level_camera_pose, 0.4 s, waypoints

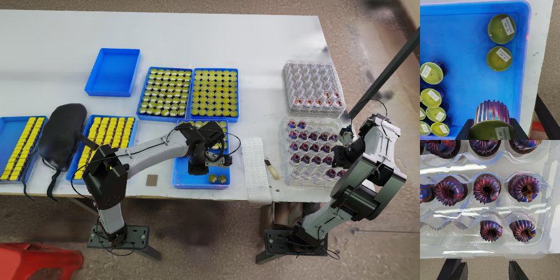R 478 827 377, -3 100 2, 99 3 -11, 39. L -30 833 368, 10 99 5, -2 6 -100, 33. Camera 913, 0 86 51, 100 0 0
R620707344497600502599503489039 L493708342510599505498506400033

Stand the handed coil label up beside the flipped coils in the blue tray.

R620713343498600499600502491038 L492717341504600504500504400022
